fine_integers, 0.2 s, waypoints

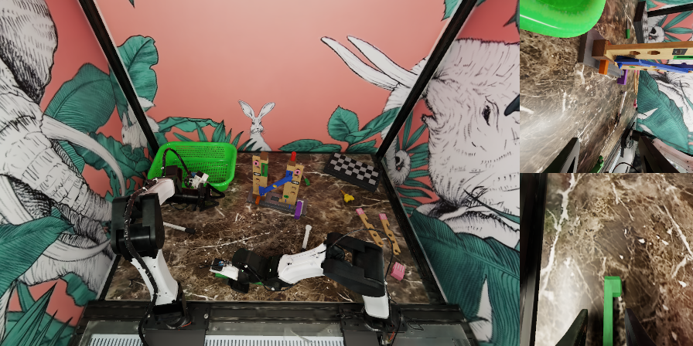R 119 164 23, 10 71 -70, 99 -14 0, 34. L 372 209 129, 19 -86 -47, 3 -47 88, 55. Camera -122 54 879, 64 0 -77, 1 -100 1
11878,16366,2322,-18887,-16431,-8018,3383,37160,20894,12866,20555,1560,1807,5527

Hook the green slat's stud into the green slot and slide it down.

12213,16826,1616,-19263,-16271,-8071,3470,37160,20910,12833,20580,1528,1790,5596
